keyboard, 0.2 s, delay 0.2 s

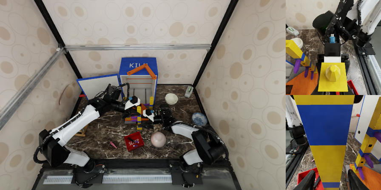R -23 718 377, -98 17 0, 1 1 100, 54. L -28 610 377, 88 47 -1, -2 0 -100, 22. Camera 907, 0 77 64, 100 0 0

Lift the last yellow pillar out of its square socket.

R> f1 s1 x40 L> x22
